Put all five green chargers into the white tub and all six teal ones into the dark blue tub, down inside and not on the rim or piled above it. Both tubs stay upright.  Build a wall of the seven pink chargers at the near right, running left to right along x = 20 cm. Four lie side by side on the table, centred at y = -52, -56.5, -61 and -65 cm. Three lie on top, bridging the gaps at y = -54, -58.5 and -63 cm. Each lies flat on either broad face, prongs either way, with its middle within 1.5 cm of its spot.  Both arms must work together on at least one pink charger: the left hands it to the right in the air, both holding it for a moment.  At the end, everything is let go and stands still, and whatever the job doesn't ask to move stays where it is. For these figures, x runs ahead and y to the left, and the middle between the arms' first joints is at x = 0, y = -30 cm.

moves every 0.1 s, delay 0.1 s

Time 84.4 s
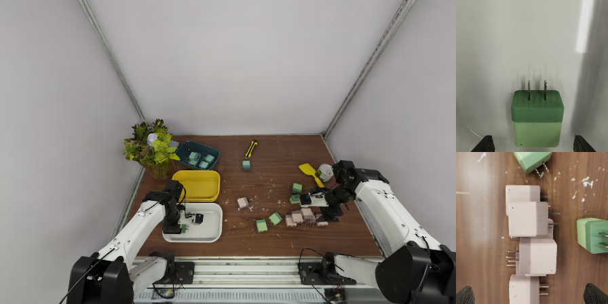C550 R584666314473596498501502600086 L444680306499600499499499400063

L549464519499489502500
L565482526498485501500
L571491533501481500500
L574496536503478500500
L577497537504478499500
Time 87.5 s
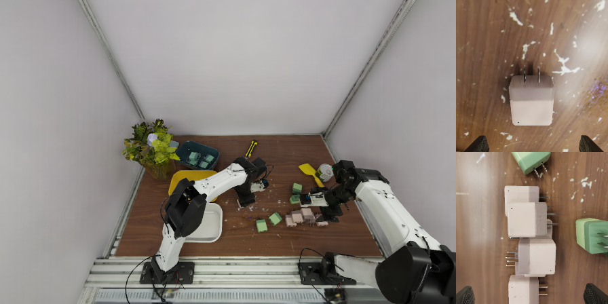C550 R583665315472596501500500600086 L513679333500600498533498406068

R446474523540490516500 L507542506502501500500
R445471522543487519500 L506533505
R447469523544485521500 L505523504
R453470523541483521500 L505515504502501500500
R456471521539481520500 L504513504
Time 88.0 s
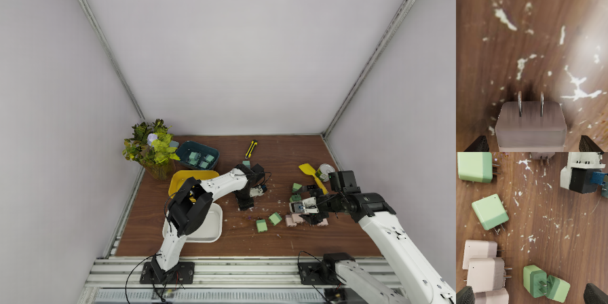C550 R565657318453581535489455589086 L513689333500600498533498406068

R460470519538481518500 L504512503501501501460
R462470516537480517500 L503514502501501501460
R465470514536480516500 L503513502501500501468
R467470512534480515500 L502513502501500501479
R469473511531481514500 L503496501500500501479
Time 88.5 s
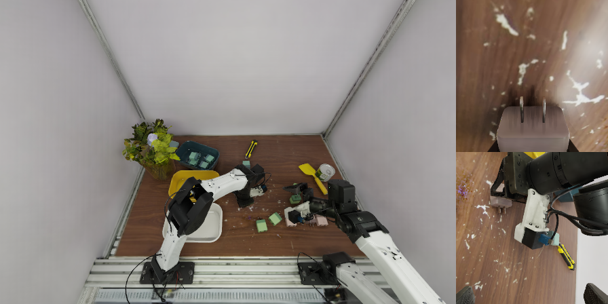C550 R551651321430553547485424563086 L513689334500600498533498406040

R471477510528482513500 L503479500500500500479
R473479509526483512500 L509466502502496487490
R475478506526484511500 L516457506505491473490
R476476504526486511500 L515453505506489463490
R477475503525486511500 L514452509508488457490
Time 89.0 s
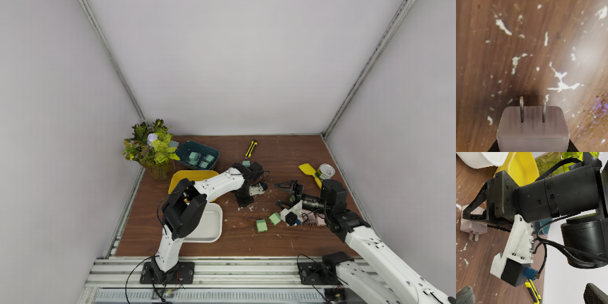C550 R542649324415532541486410542086 L514682332511599498535494407040

R478475502523487511500 L517456512509490456490
R479476502522488511500 L520460511509492456490
R479477500522488510500 L521461511510496457490
R479478499522488510500 L520459511511498458490
R478475501522488510500 L519456511513500459490
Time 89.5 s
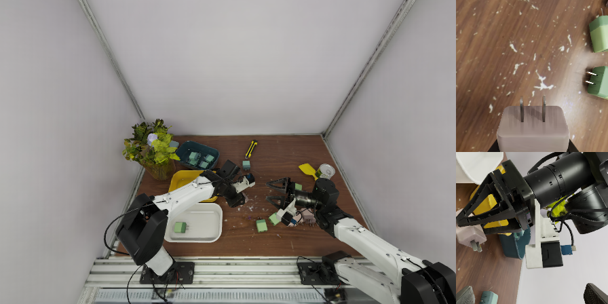C550 R533645326406516531491403523086 L511672330554584507541481411040

R477473501522488511500 L518454510514501460490
R477473502521490510500 L515453509515503462490
R476470504521491510500 L513453508516504464490
R476471506518496508500 L511453507517506466490
R476476507513500507500 L510454505518507468490
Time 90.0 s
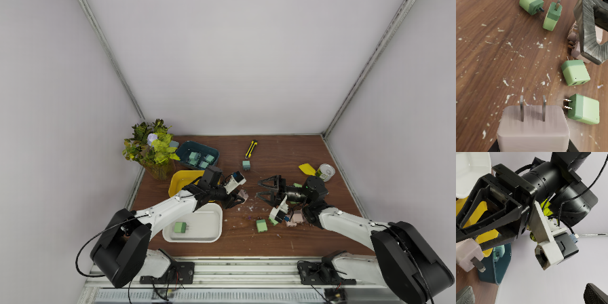C550 R524643327402505518496400507086 L511664330581557513533474410040

R485487501507500504500 L508455503518508470490
R494496498502500502500 L507456502519509472490
R500497499 L505458501519510474490
R501496500 L504461500519510475490
R501496501 L502463499519511477490
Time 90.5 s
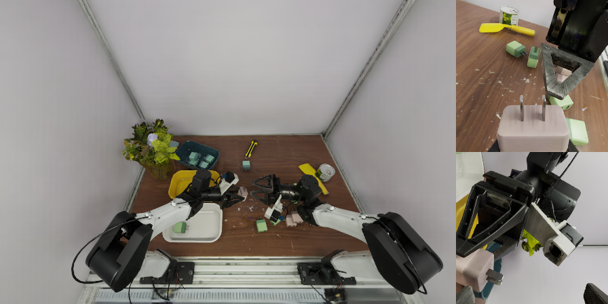C550 R519642326401502514498400503086 L510656329595529512519478404040

R501496501 L501466497519511479490
R501497501 L500464497519511482490
R501497501 L499464496520511483490
R501496501 L499467498518509486490
R501497500 L499471500515507489490
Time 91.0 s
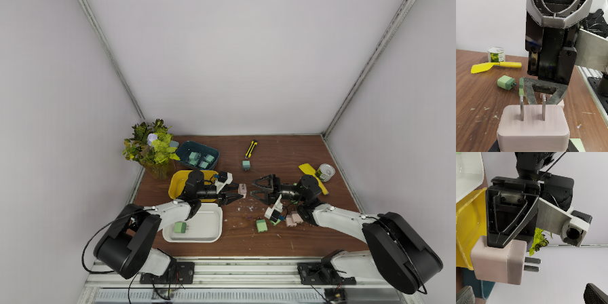C550 R519642326401502514498400503086 L510648329600508504505491401040

R501497500 L500478500510504493490
R501497500 L502484500507502496490
R501496500 L502487502505501497490
R501497500 L502488503505500497490
R501497500 L502488504505500497490
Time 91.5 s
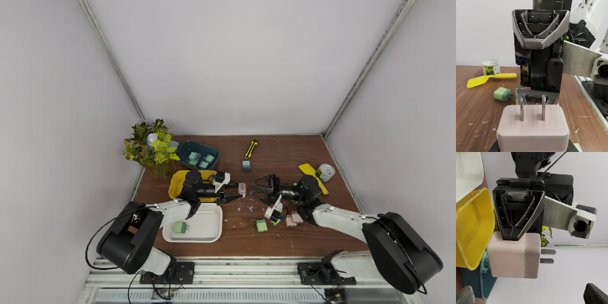C550 R519641326401502514498400503086 L509645328600503499499496400040

R501497500 L502488504505499497490
R501498500 L502488504505499497490
R501498500 L502488505505499497490
R501498500 L502488505505499497490
R501498500 L502488505505499497490
R501498500 L502488505505499497490
L502488505505499497490
L502489504505499497490
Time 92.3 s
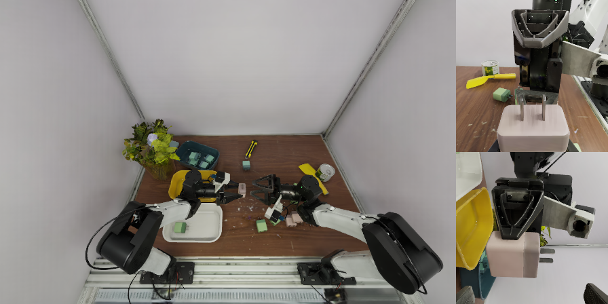C550 R519641326401502514499400502086 L509645327600503498499496400040

L502492504504499498490
L501496503
L501499502
L501499502
L501499502
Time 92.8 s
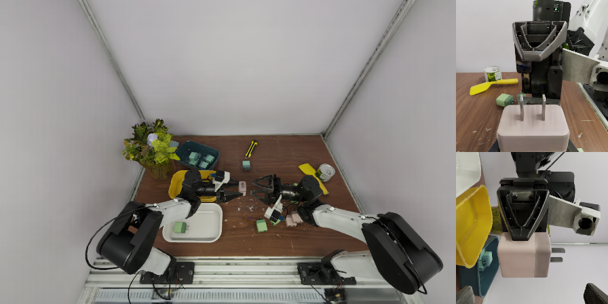C550 R519641327401501515499400502086 L510642328600501499499500400040

L501499502
L501499502
L501499502
L501499502
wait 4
R489500503499500499500
R479500506499501498500
R474499507
R475499511
R480502512500503499500
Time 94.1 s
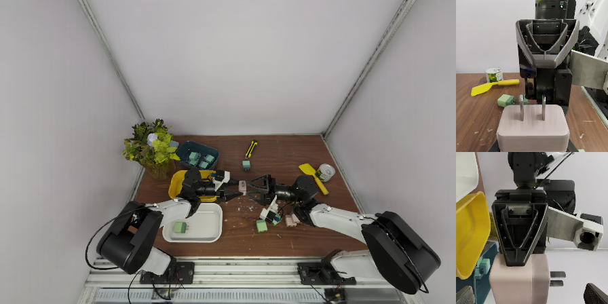C550 R514640325401501513499400502086 L510642328600501499499500400040

R483503511
R489501510
R493499509
R497498508502501500460
R497498507502501500460
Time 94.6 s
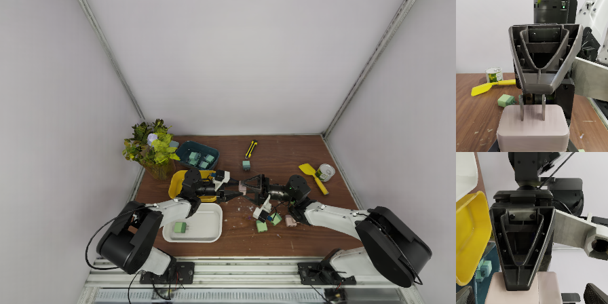C550 R509641326401502515498400503077 L510642328600501499499500400040

R497499507502500500460
R497501506501500499468
R497501506501500499468
R497501506501500499468
R498500504
R500499502501499500490
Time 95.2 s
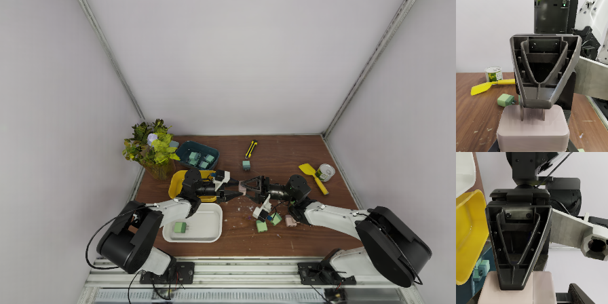C550 R509640327401502515499400502061 L510642329600501499499500400040

R500499502
hold
hold
R500499502
hold
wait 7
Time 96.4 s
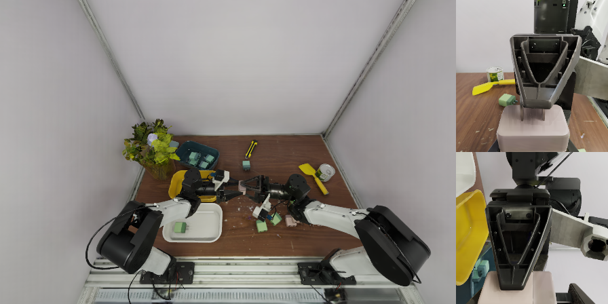C550 R509640327401502515498400502061 L509642329600501500500500400040

hold
hold
L500500499500501500531
L500500499500501500531
L500500499500501500524
hold
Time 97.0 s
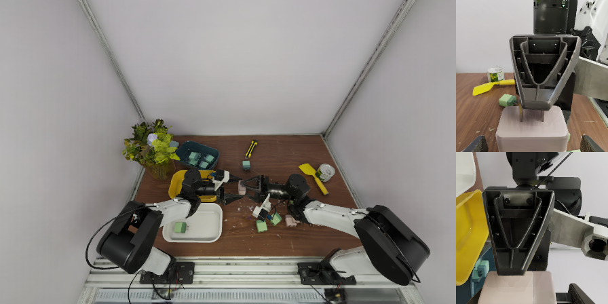C550 R509640327401502514498400502061 L509642329600501500500500400070

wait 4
R512501495500499500490 L488502497499501500500
R524504491499498499490 L476503495498502501500
R537513491493504496490 L476515517489494503495
R544521492487511492490 L480528538481486506495
R541523491484513490490 L496533544472479509500
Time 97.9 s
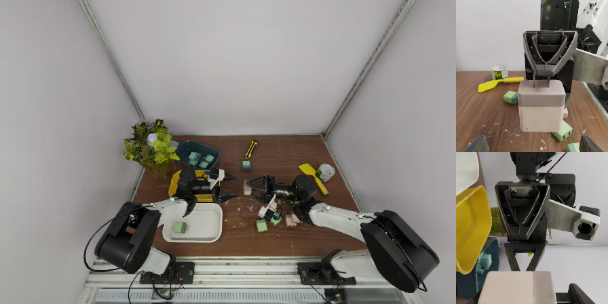C550 R516640327402503518498400503061 L504643332600501503503498400067

R537525492482515489490 L506534545466474511500
R532529494481515488490 L510527539466471512500
R531534494479516488490 L510524535467469513500
R530533496479516488490 L507524533468468514500
R530531496479516488490 L504524532470467516500
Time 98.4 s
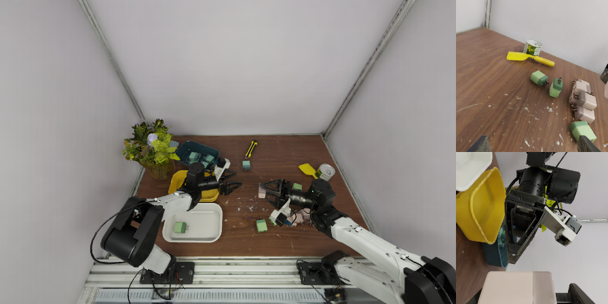C550 R529641324407514533491402516061 L508652346594519527532468411065

R530528496479517487490 L502528531471466518500
R529525495480517487490 L500533529472466520500
R531522495480518487490 L497536528474465521500
R533524494479519486490 L495540527475464523500
R536527493477521485490 L492541525477464525500
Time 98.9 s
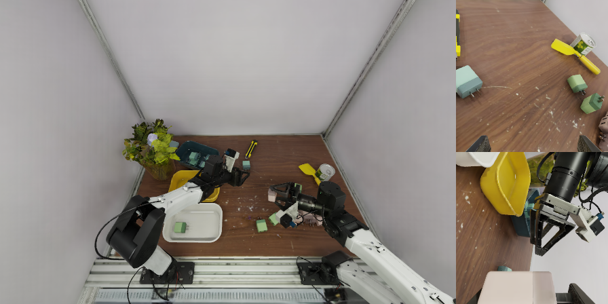C550 R539645324418532547484408535061 L514656357574546549567456440065

R537529491475522484490 L491538524480464527500
R541531490473523482490 L489536524485464529500
R544532488470525481490 L487536523487464531500
R549534486467527478490 L486537523491465532500
R553537482465528476490 L485536524494467533500
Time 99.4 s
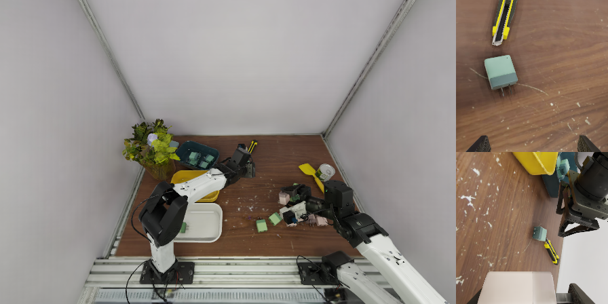C550 R552650323440558555480422560061 L520664368538571559593470477065

R560539478461529472490 L485534522497472530500
R567539473459530469490 L485531521499476527500
R576537470456529466490 L483528517500483520500
R583537465453528464490 L483525516500488513500
R580536465456522467490 L485518506498494508500
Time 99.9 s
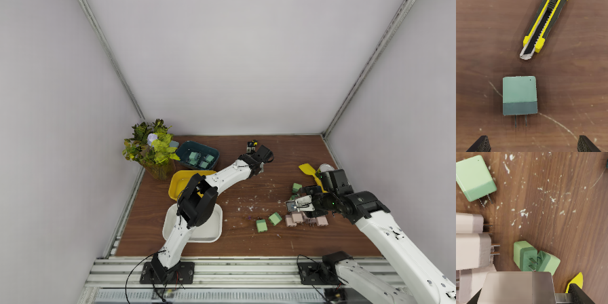C550 R573660322482592536487462591061 L524674379503577564600495502065

R573534464459516472490 L491511501498497503500
R550531468471509481490 L493506499498498502500
R531529474481504489490 L493505499498498502500
R515517484491500494490 L493505499499498502500
R508508490496499496490 L493505499499498502500
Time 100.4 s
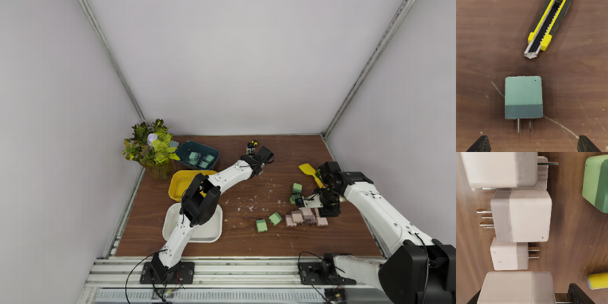C550 R594673317512599501502498600061 L523676379500578563600497503065

R505503493498499497490 L493505499499498502500
R503503491497500498490 L492505499498498502500
R502503488495500499490 L493505499498498502500
R502503486494500499490 L493505499499498502500
R502503485494500499490 L493505499499498502500
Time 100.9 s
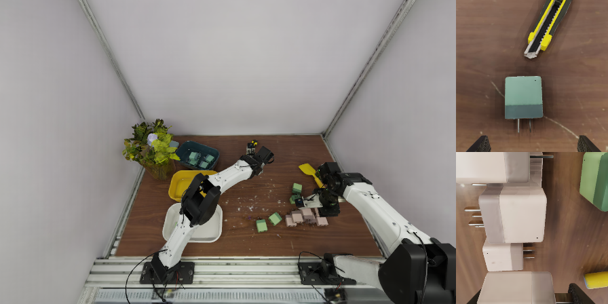C550 R595674319514599504501496600061 L523676379500578563600497503065

R502503485494500499490 L493505499499498502500
R502503485494500499490 L493505499499498502500
R502503485494500499490 L493505499499498502500
R502503485494500499490 L493505499499498502500
R501503485494500499490 L493505499499498502500
R501503487495500500490 L494504499
R501502490496500500490 L495503499
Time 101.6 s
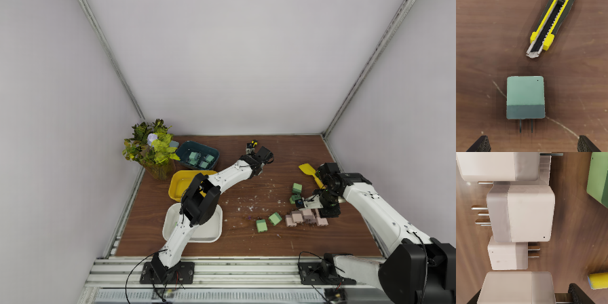C550 R595674317514599501501498600061 L523677380500578563600497504065

R500502493 L496502499
R500501494 L497502499
R500501494 L497502499
R500501495 L497502499
R500501495 L497502499
R500501495 L497502499
R500501495 L497502499
R500501495 L497502499
R500501495 L497502499
R500501496 L497502499
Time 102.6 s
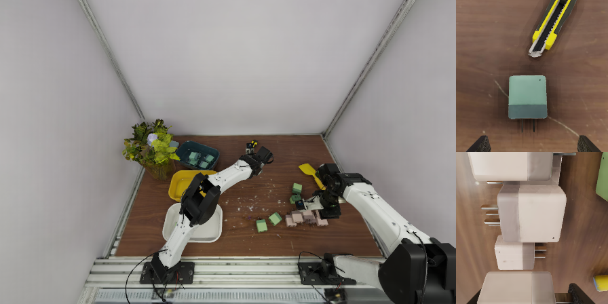C550 R595674316514599499501500600061 L522677379499578563600497505065

R500501498 L497502499
L498502499
hold
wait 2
R500511502501500500490 L503510511500501499500
R499522505502500500490 L505519522501502497500
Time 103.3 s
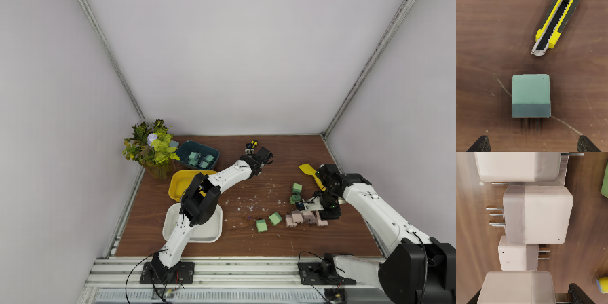C550 R595675315514599498501502600061 L521677379498578562600498505065

R499527505 L505528529501502497500
R498525508503500501490 L506530532501502497500
R498518509503500501490 L509519526502503497500
R498513509 L512508521502504496500
R498509508 L513500513503504496500
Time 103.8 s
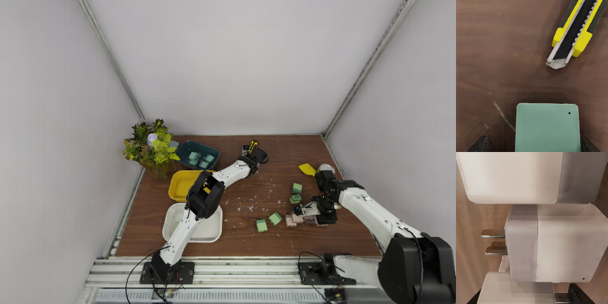C550 R595683313515599497501502600061 L518690387495579561600501508065

R498508506 L514497510503504495500
R498506505501500500527 L512498508502504496500
R498504504500500500527 L511499507501504497500
R498503504500501500523 L509500506501503497460
R499502504 L509499505501503497460
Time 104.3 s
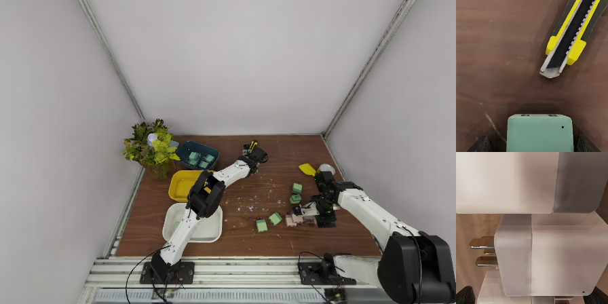C550 R595685314515599499501501600086 L520690389497578562600499507056

R499502504 L509498505501503497472
R499502504 L509498505501503497479
R499502504 L509498505501503497479
R499502504 L509498505501503497479
R499489500499501500500 L509498505501503497490
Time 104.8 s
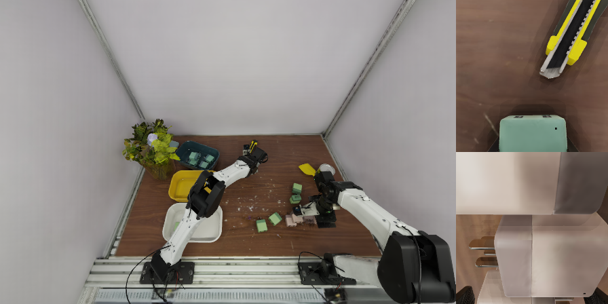C550 R595685314515599498501502600086 L520690389497578562600499507040

R499475496498502500500 L508498505501503497490
R494462509500512502479 L502486498499502500490
R489455522501522503479 L495475492496501503490
R486465535504542504488 L487456491496495501490
R483479539505557506500 L481440492496490499490
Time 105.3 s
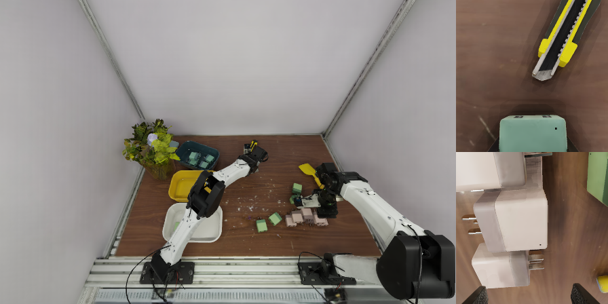C550 R595675320514599499514499599066 L521688390498579561600499505040

R483491537506568507500 L464429494498480495490
R483493537507573507500 L448420497500472491490
R484493538507575507500 L429426496500465489490
R484494539507576507500 L418432496501460488490
R484498540506577507500 L411444494501458488490
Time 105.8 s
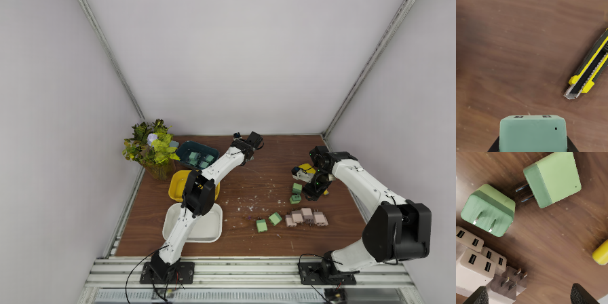C550 R591671336508600498580494559066 L507669391490582557595491529040

R483501541506577507500 L411452492502457488490
R484509543507570508500 L413462491501458489490
R485516545508564508500 L415469490500459490490
R489524529505545505500 L427493489496465493490
R492529516502528503500 L439511490493470496490
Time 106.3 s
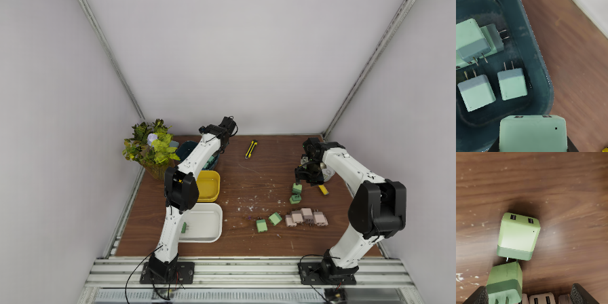C550 R588676349503600499598497479066 L474658393475584548566479572040

R493516506501514503500 L463521488492479498490
R494505500500507503500 L482526489492486499490
R494499501501503503500 L497519492495493500490
R495498502 L505507496499497499490
R496498503 L504498496
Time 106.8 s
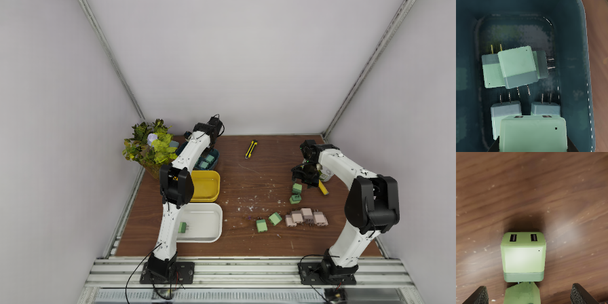C550 R587680351501600498593499463066 L460664393468587536547482586040

R496498503 L504496496
R497498503 L504497495
R497498503 L503497494
R497498503 L503497494
R497498503 L503497493
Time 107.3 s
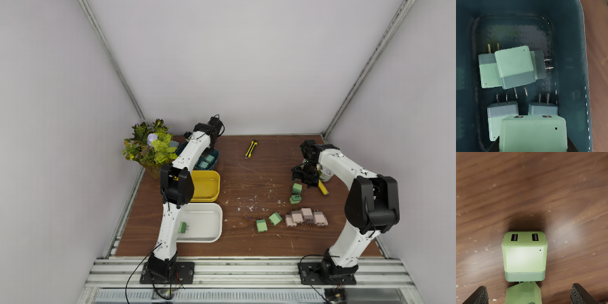C550 R587680350500600498593499462066 L460664393468587537546480586040

R497498503 L503497493
R497498503 L503497493
R498498503 L503497493
R498498502 L503497493
R499498502 L503497493
R499498502 L503497493
R499498502 L503497493
R499498501 L502497493
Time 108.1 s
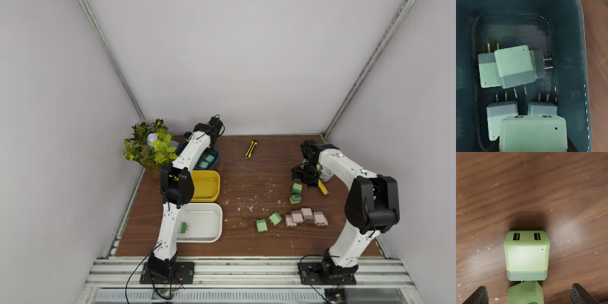C550 R586680350499600498592500462066 L461664393468587537546480586040

R499498502 L501497494
R499498502 L498497495
R499498502 L497497496
R499498502 L497497496
R499498502 L498497496
R499498502 L498497496
R500498501 L498497496
L498497496
R500499501 L498497496
L498496497
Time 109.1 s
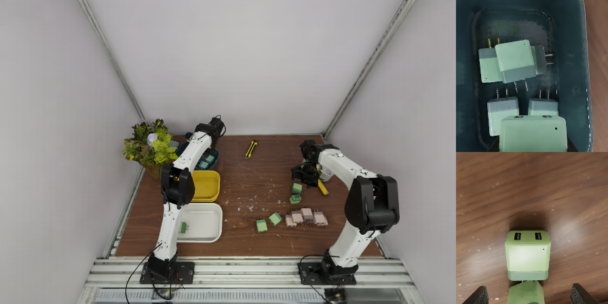C550 R586680351499600498593500462066 L462665392468587537546481587040

L498496497
L498496497
L498495498
L498495498
L498495498
L498495498
L501503503502500500490
L503511508505500499490
L503523508505500499490
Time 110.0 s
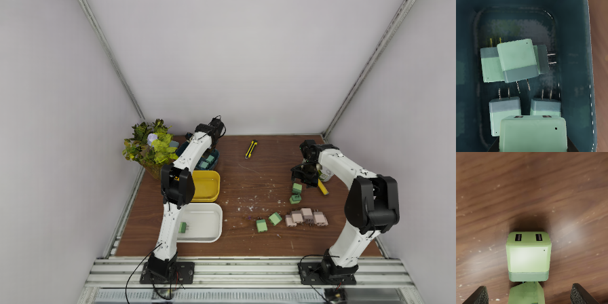C550 R586680351499600499593500462066 L461666392468588536546482587040

L503528507506500499490
L502520506506500499490
L501511507506500499490
L502497509507500498514
L501489508506500499514
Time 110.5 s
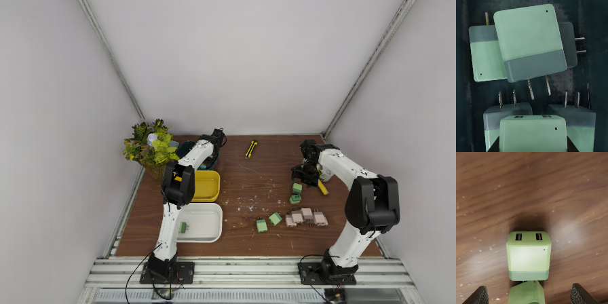C550 R586680351499600499593500462066 L462682391467588533546484587040

L500487506505500499512
L500487504504500499500
L499488503504500500500
L499488503504500500500
L499488502503500500500
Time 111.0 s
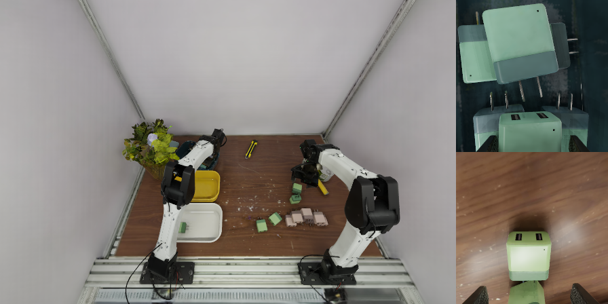C550 R586680351499600499593500462066 L462682392468588536546482587053

L499488502
L497475496500500501500
L496463491498501502500
L507445483495512502535
L519434476492522501535
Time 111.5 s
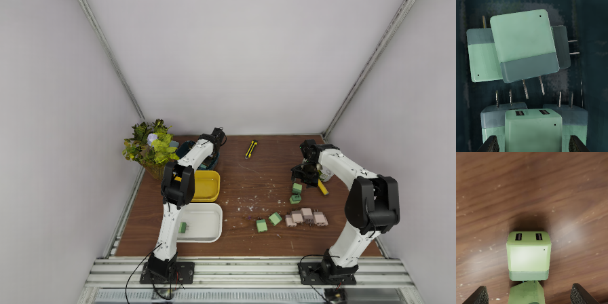C550 R586680351499600499593500462066 L462678391467588534547484587061

L534445457488536502519
L545460444485545504500
L552482434483553506500
L557496437483558507500
L556506438483563507500
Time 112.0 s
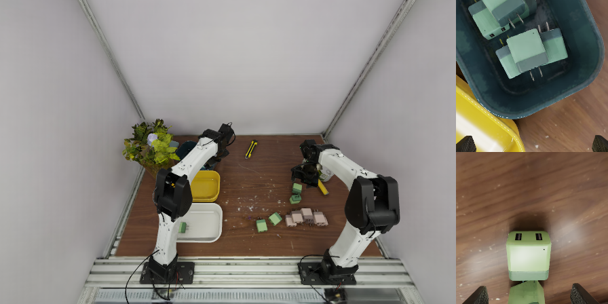C550 R586680351499600499593500462066 L477662374480592533581496558087

L555508439484566506500
L553506436484568505500
L552503433484569505500
L551502431484569504500
L548504428483569504500
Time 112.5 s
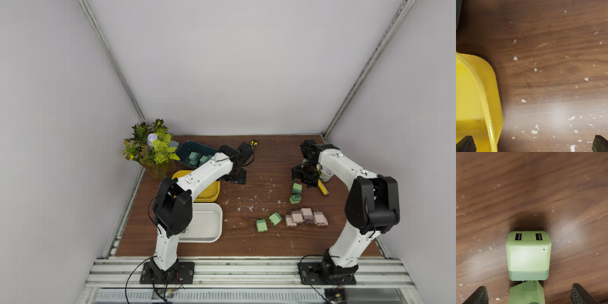C550 R586680351499600499593500462066 L499667349495598521598509480087

L548506429484567504500
L550507431485565503500
L550509433486560501500
L551513435487556501500
L548519443489547499500
